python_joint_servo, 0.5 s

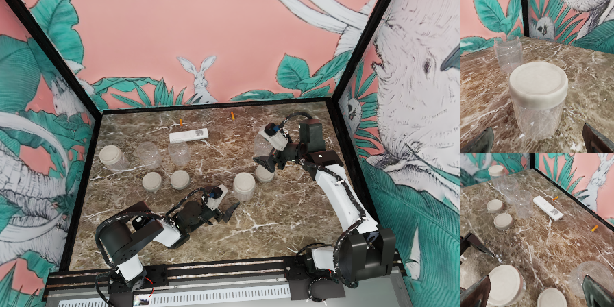R joints 7 78 66 -30 -43 -31, 348 -146 252, 45 75 -49, 85 -52 -2, 90. L joints -56 105 22 70 0 -1, 252 -26 92, 59 -77 -22, -79 -61 2, 89. Camera -82 -28 992, 49 -1 -87, -6 -100 -2
right.servo_j([0.127, 1.357, 1.145, -0.519, -0.759, -0.549])
right.gripper.move(0.090)
left.servo_j([-0.985, 1.827, 0.389, 1.214, -0.001, -0.010])
left.gripper.move(0.089)

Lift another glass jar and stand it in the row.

right.servo_j([0.123, 1.351, 1.146, -0.524, -0.764, -0.555])
right.gripper.move(0.091)
left.servo_j([-0.987, 1.860, 0.394, 1.204, -0.004, 0.005])
left.gripper.move(0.091)
